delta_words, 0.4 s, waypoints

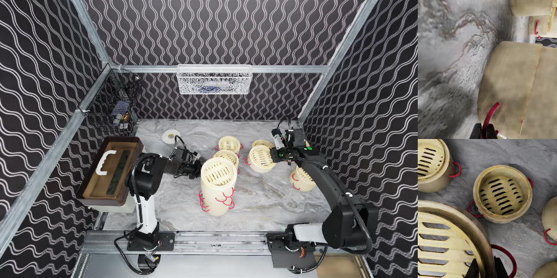R 321 717 475, -14 82 56, 96 -2 26, 15. L -7 867 446, 88 47 8, 47 -88 7, 6. Camera 895, 0 79 62, 100 0 0

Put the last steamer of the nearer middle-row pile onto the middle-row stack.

R left 130 up 90 near 4 ccw 9 tipleft 1 close 15 L right 0 close 2
